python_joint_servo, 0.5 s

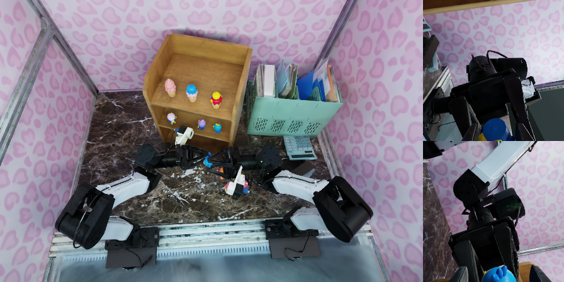R joints 35 77 25 65 -57 -72, 182 -8 267, -5 99 12, 14 -11 98, 52. L joints -31 82 29 66 60 -95, 216 9 264, -1 -99 11, -10 11 99, 31. Camera -110 2 972, 47 -2 -88, -6 -100 -1
right.servo_j([0.612, 1.342, 0.433, 1.130, -0.999, -1.252])
right.gripper.move(0.052)
left.servo_j([-0.540, 1.435, 0.513, 1.144, 1.041, -1.655])
left.gripper.move(0.031)

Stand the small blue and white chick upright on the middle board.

right.gripper.move(0.000)
left.gripper.move(0.000)
